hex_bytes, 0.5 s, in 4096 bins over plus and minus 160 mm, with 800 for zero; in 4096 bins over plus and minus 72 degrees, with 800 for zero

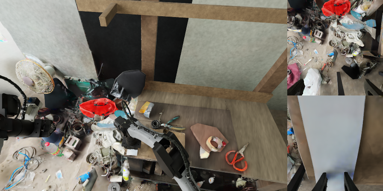R -61 858 353, 2 100 -2, 99 -2 -10, 28. L -416 564 314, 0 88 48, 100 0 0, 93. Camera 874, 0 75 66, 100 0 0

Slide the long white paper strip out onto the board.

837A8980680A8084D4B40800800800800800800000
